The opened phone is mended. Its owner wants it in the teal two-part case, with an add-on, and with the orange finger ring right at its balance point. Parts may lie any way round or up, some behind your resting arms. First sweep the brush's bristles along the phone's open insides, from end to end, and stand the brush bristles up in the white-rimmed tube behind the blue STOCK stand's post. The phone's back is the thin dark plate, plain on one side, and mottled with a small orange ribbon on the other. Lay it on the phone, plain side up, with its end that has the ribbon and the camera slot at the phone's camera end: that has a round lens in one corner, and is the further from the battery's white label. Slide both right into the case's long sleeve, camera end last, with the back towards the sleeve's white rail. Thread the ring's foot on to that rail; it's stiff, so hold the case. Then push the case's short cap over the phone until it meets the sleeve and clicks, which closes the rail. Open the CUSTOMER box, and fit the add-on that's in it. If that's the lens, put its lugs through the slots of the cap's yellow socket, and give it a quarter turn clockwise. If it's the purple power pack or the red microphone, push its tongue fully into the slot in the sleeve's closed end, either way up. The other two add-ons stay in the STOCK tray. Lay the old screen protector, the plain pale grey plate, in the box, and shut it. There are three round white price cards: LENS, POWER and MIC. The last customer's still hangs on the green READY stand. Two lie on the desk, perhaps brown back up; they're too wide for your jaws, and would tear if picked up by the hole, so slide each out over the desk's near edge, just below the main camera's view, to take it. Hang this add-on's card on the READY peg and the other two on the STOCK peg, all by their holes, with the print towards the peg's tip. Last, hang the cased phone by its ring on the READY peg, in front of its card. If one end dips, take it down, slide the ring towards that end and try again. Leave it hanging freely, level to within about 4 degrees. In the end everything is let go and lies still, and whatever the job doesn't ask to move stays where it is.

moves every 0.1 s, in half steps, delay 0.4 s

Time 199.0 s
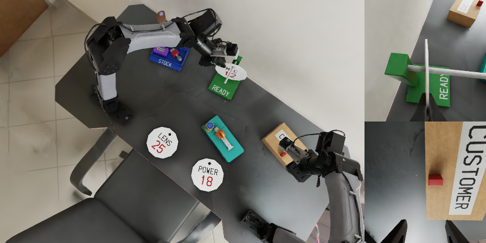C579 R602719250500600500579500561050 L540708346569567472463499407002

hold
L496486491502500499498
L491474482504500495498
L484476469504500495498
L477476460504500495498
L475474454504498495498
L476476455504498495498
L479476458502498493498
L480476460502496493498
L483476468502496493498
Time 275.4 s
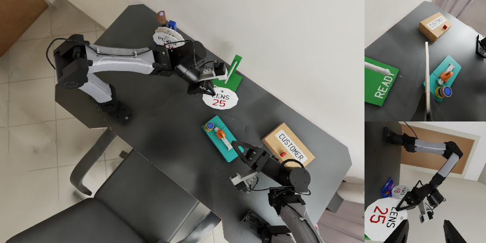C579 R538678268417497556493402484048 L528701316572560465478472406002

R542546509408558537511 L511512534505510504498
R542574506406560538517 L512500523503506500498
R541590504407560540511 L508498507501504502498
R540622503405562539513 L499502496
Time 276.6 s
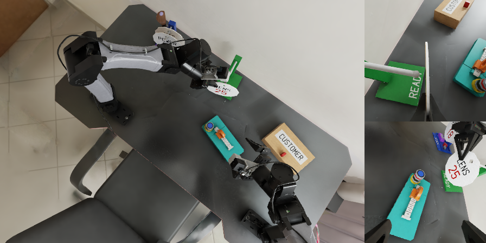C579 R548707265458559569557458571092 L532708326572566478470501405002

R501544522473528528500 L494508495
R498534521486520521500 L494504495
R498530521495512516500 L496500498
R498530514498508511500
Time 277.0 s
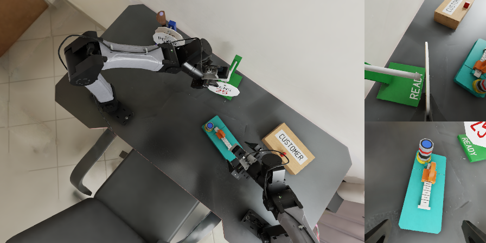C579 R550723264462574556574487567092 L532708326571567478469501405002

R499536506498504507500
R499524508
R500508513501500504500 L500498503
R498500514
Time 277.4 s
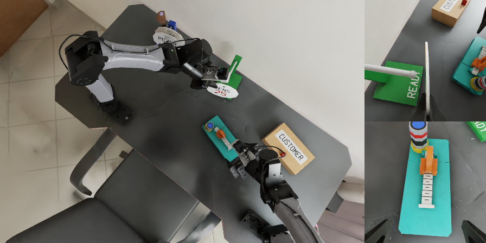C579 R550729264462576553578496562092 L532709325570567476468499405002

R498500514
R498500514
R498500514
R498500514
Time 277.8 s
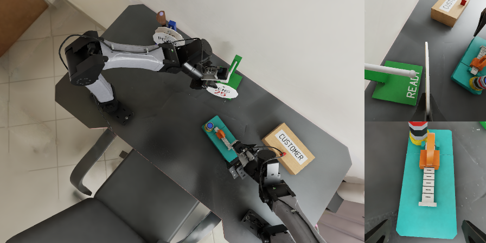C579 R550731263462577552579497562092 L531709325570567475468499405002

R500498513
R498496511
R497494510
R498494507
R499496506
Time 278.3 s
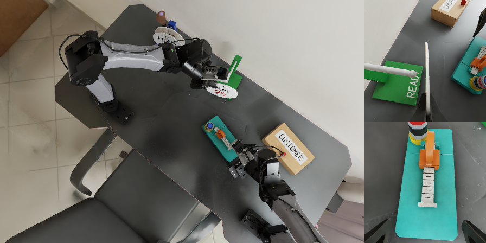C579 R550732264461577551579498562092 L531709325570567475468499405002

R500496503
R500496503
R500496503
hold
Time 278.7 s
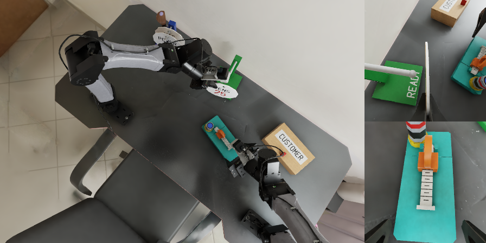C579 R550732264460576552579498562092 L531709325570567475468499405002

hold
hold
hold
L509490508502498493498
L517484512506498488498
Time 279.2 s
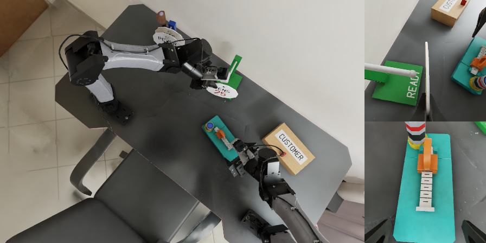C579 R550731265460575553579498562092 L531709325570567476468499405002

L515486516506498488498
L512492516507498492498
L503500510505500496498
L498506504503500500498
L497506502
L498506501
L498506501
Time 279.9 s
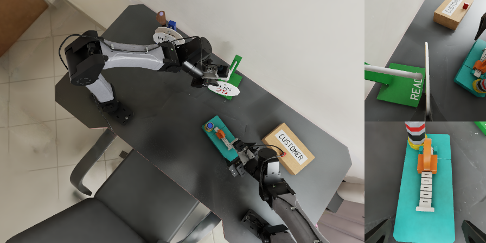C579 R550731265460575553579498562092 L533707327572565477469501405002

L498506501
L498504501
L498506501
L498506501
L498506501
L498506501
L498504501
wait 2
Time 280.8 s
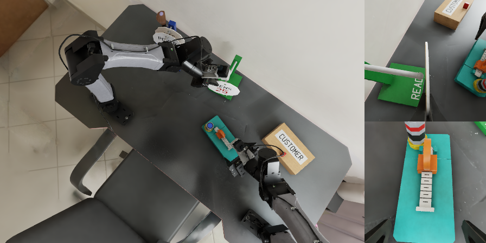C579 R550731265460575553579498562092 L533707327572565477468501405002

hold
L498504501500500503498
L494508502499502506498
L495508504498502507498
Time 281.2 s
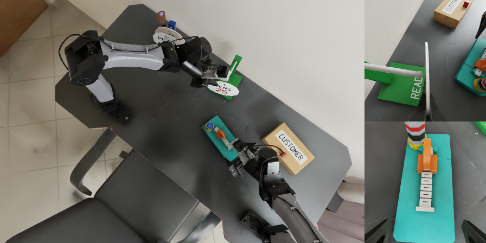C579 R550731265460575553579498562092 L532708327572566477468502405002

L494510505498502507498
L498508507498500507498
L502506506496500505498
L506502505498500504498
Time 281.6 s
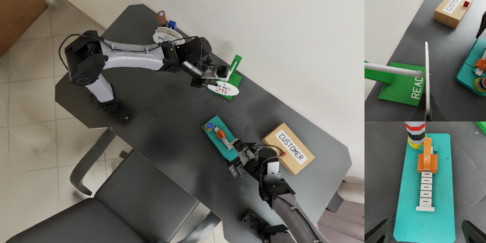C579 R550731265460575552579499562092 L532708327572566478468502405002

L510500507498500501498
L510500507
L510500507
L509498506
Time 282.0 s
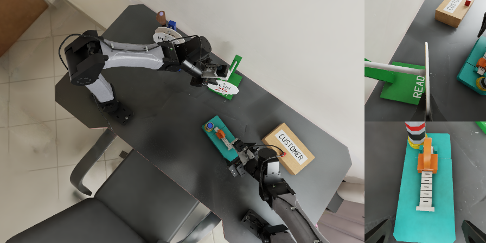C579 R550731265460575552579499562092 L532708328572566478468503405002

L509498506
L508498507
L504498502
L501500494
L498500491
L498502491
L497502492
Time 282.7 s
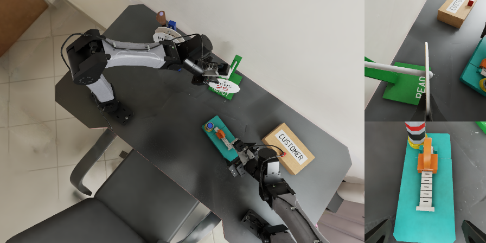C579 R550731265460575552579499562092 L533708330572566479469503405002

L497502492
L497500492
L498500494
hold
hold
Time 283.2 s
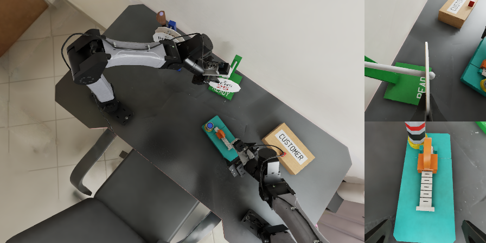C579 R550731265460575552579499562092 L534708330572566479469503405002

hold
hold
L506500505
L510500510498502501498
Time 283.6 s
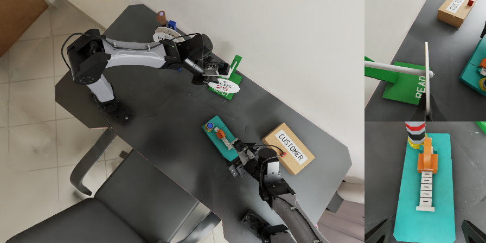C579 R550731265460575552579499562092 L533708330572566478469502405002

L516502521
L516504528
L517502535
L518502537
L517502535
L517502535
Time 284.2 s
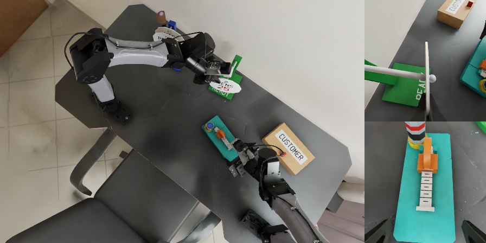C579 R550731265460575552579499562092 L535708331571567476468500405002

L517502535
L517504535
L517504535
L517504535
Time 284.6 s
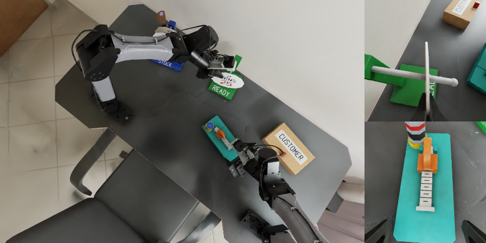C579 R550731265460575552579499562092 L538708336571567477468500405002

L518504537
L519504538504502499498
L513504528
L506504515
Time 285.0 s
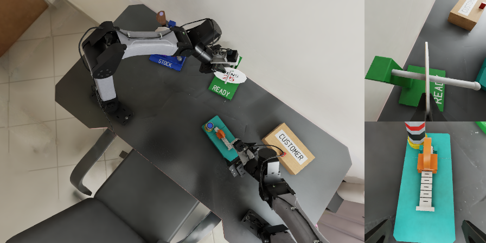C579 R550731265460575552579498562092 L541708341571567477468500405002

L500504507
L501504504
L501504504
L500504503
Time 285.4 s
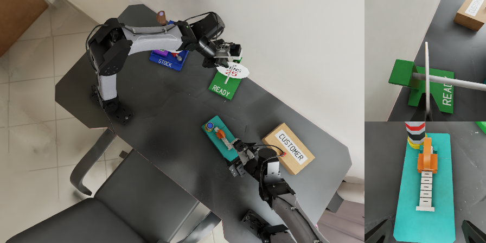C579 R550731265460575552579498562092 L543708346571567477468501405002

L500504503
L500504503
L498504501
hold
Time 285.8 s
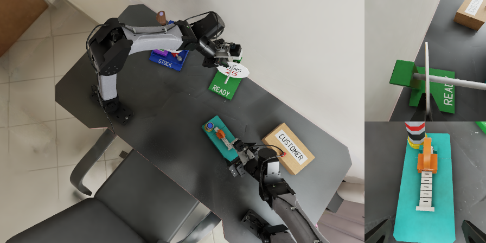C579 R550731265460575552579498562092 L544708346571566477467502406002

L498502501500500500514
L498504501500500500507
L498504501500500500511
L498502501500500500505
L500500500500500500505
hold
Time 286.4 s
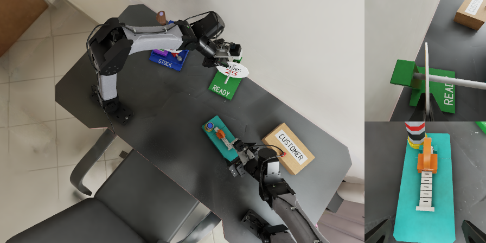C579 R550731265460575552579498562092 L543708346571567477467502406008

L483482500
L466466501
L454456502
L447444500
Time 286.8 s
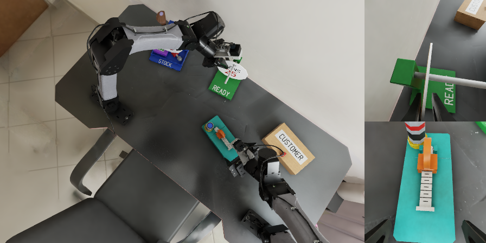C579 R550731265460575552579498562092 L543709347571567477467502405016

L445438497
L445444494
L446454495
L449458499498502501500
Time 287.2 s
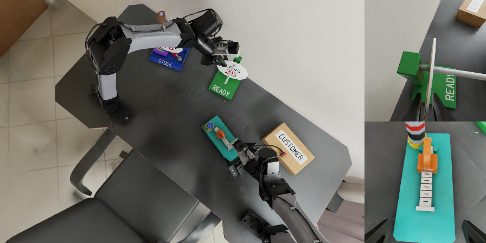C579 R550731265460575552579498562092 L540706349571567478468502405016

L464472495
L477482492
L485486486
L485486486
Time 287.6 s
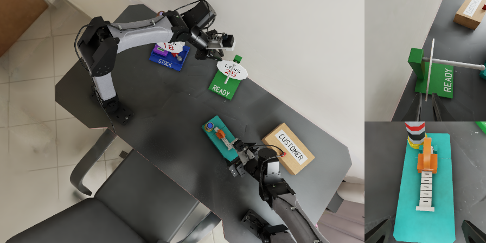C579 R550731265460575552579498562092 L536701351572566478469503405016

L485486486
L485486486
L485486486
L485486486
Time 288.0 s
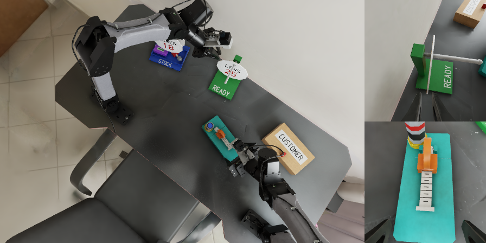C579 R550731265460575552579498562092 L534700352571567478468503405016

L486486488
L490486490
L495492494
L498500497
L499506498
L499506498
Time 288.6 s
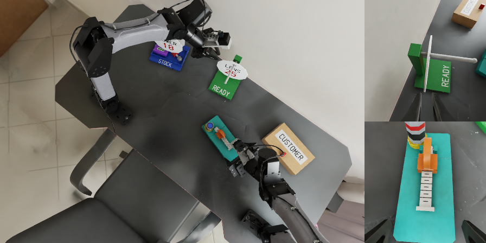C579 R550731265460575552579498562092 L532698351572566478468503405016

L502502499
hold
hold
hold
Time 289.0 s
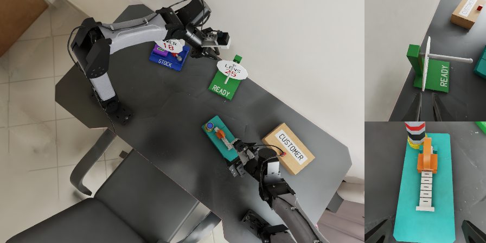C579 R550731265460575552579498562092 L532698350571566477468502405016

R502512496496500498500
R502522493492502499500
R502530493490502497500
R504536495489502496500
R501540494492506496500
R498536497498510497500
R496526498501508502500
R498524494500506503500
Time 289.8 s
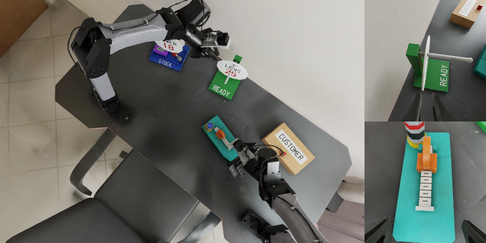C579 R550733265461577551579499561092 L532698350571566477468502405016

R503526490497504502500
R503526490
R502528489494502502500
R502528486493502500500
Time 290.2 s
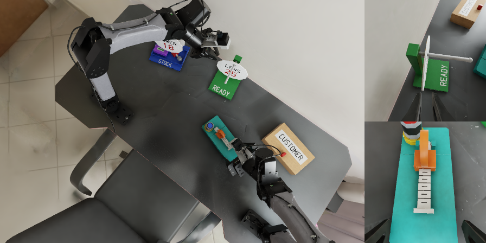C579 R550734265463576553581498559092 L532698350571566477468502405016

R500524487493500500500
R501512494
hold
hold
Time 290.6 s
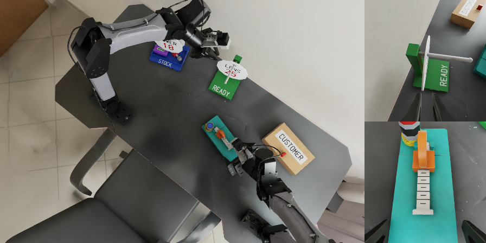C579 R550735265463576553581499558092 L532698350571566477468502405016

hold
R498500497
R498500497
hold
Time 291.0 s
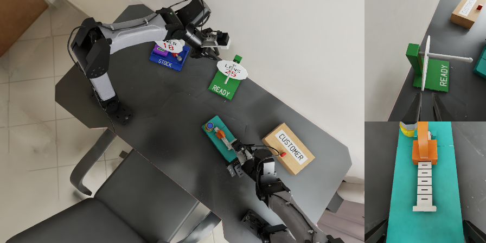C579 R550737264463577552582500558092 L532698350571566477468502405016

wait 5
R500502497500500500474
R500502497500500500474
R500502497500500500485
R500502497500500500484
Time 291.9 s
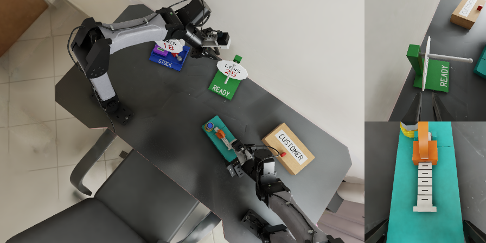C579 R550737264463577552581500558092 L532698351571566478468503405016

R500500497500500500484
R500502497
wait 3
R502478496497500500490
R502454493
R500436497500500500490
R497420510506500501490
R495434524511500502490
R494450529514500502490
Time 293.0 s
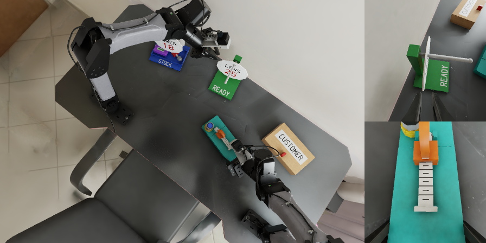C579 R550737264463577551581500558082 L532698351571566478468503405016

R495454536517502502490
R495452536517502502490
R495452536517502502490
R495452536517502502490
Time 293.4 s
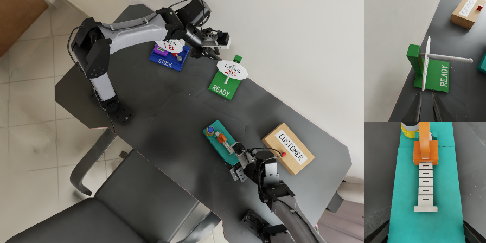C579 R551734259464581546581503558082 L532698351571566478468503405016

R495452544512494506490
R493450550507488510490
R490438573508480511490
R488428594512476513490
R484418615515472514490 L475506506502488509500
R482410626518468514490 L450512513502476519500
R482410632521466514490 L410504507500466523500
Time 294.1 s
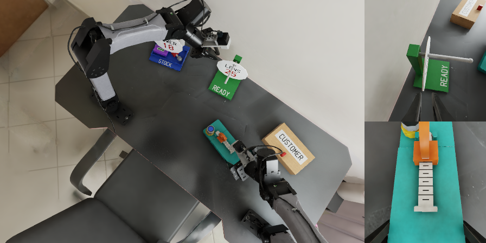C579 R551732262463583542580506559082 L532698351571566477468502405016

R483414630521466514490 L373492498499460526500
R484424618520466513490 L344478495498456524500
R482434606518466514490 L332472496497454522500
R483444588518468514490 L324486495495454524500
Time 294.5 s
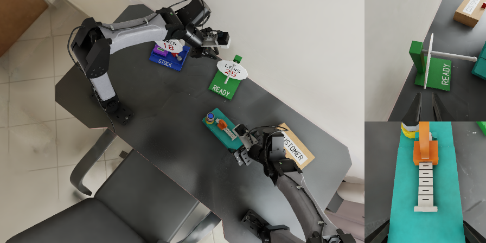C579 R552725278458582538575508566082 L529700352569570482474502404016

R483450578518470514490 L320502491493456528500
R489454566515476514490 L325512487492456529500
R494456562515480514490 L329516486492456529500
R496452558517486512490 L356516486492460523500
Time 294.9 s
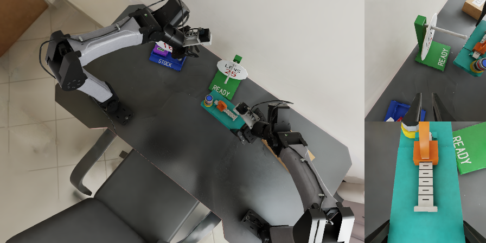C579 R553720295453581536567506574082 L507692352567574497494502400016

R498450557518488511490 L379516486495464516500
R491446544520490510490 L424516482494478512500
R482444533519492508490 L456516481493490508500
R481450524517492510490 L474518482493496508500
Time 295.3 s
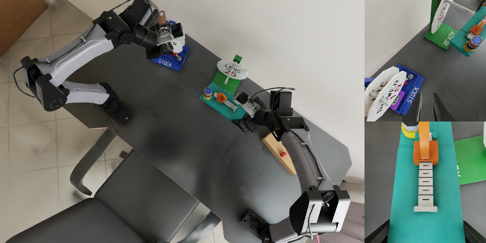C579 R554720303451581533562505578082 L485689353561579511515502401016

R481450524517492510490 L478518487495496506500
R485450526517494510490 L482516489496496505500
R485450526517494510490 L482514489496496505500
R486450528517494510490 L482514489496496505500
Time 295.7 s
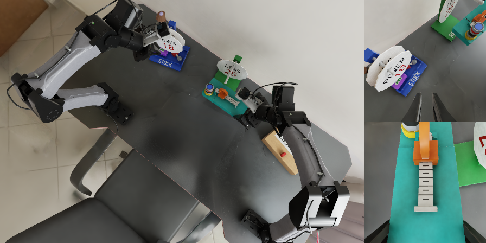C579 R555719306452581534562504579082 L478688352559580515521502402016

R486450528517494510490 L482514489496496505500
R486454525517494510490 L483514490
R485466516513494510490 L486510495
R487478510510494507490 L492506499
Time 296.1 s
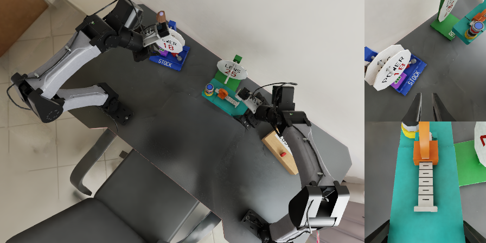C579 R555718306452581534562504579082 L478688351558580514522501402016

R492482509508496504490 L496504501
R497484510507498502490
R499488508506500501490
R499490506
